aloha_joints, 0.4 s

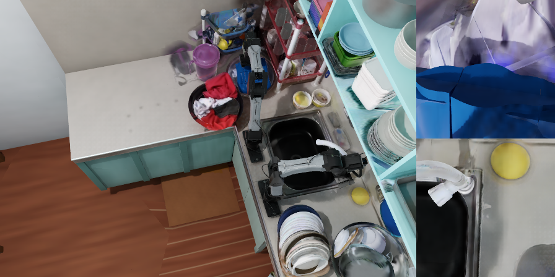R joints -12 79 103 -86 -6 -12, 283 -196 463, 48 1 -88, 3 -100 0, 92. L joints 79 123 118 -75 -1 -7, 81 604 289, 1 18 -98, 100 -6 0, 44. Camera -430 -580 1964, 10 42 -90, 97 -23 0
[1.387, 2.142, 2.066, -1.311, -0.026, -0.121, 0.47, -0.207, 1.386, 1.798, -1.494, -0.112, -0.210, 1.00]

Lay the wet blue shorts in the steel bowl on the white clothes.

[1.398, 2.178, 2.115, -1.340, -0.016, -0.087, 0.47, -0.207, 1.386, 1.798, -1.494, -0.112, -0.210, 1.00]
